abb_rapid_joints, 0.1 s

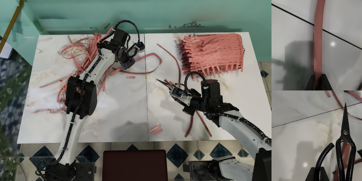R joints 12 80 36 -11 -28 -47, 300 -166 77, 40 57 -72, 89 -42 17, 8. L joints -22 152 134 -49 19 37, 533 39 14, 22 -44 -87, -89 -46 0, 10. Camera 29 28 888, 36 -1 -93, -1 -100 0
T_ROB_R: MoveAbsJ [11.5,80.3,36.4,-10.5,-28.5,-47.4], vmax, fine, tool0;
T_ROB_R: g_MoveTo 8.3;
T_ROB_L: MoveAbsJ [-21.9,151.9,133.7,-48.7,18.9,36.9], vmax, fine, tool0;
T_ROB_L: g_MoveTo 10.4;

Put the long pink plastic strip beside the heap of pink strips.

T_ROB_R: g_MoveTo 0.0;
T_ROB_L: MoveAbsJ [-21.7,148.5,129.6,-46.5,19.9,36.5], vmax, fine, tool0;
T_ROB_L: g_MoveTo 4.4;
